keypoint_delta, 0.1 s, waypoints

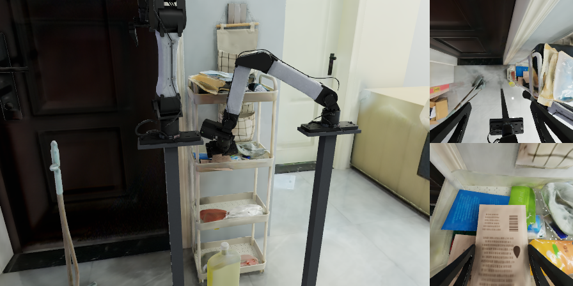R 23 522 1274, -9 73 68, 98 -6 20, 84. L -243 47 1228, -6 89 45, 98 -3 20, 95. Camera 574, 0 34 94, 100 0 0

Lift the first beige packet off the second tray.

R489478501492491502483505499 L500500500
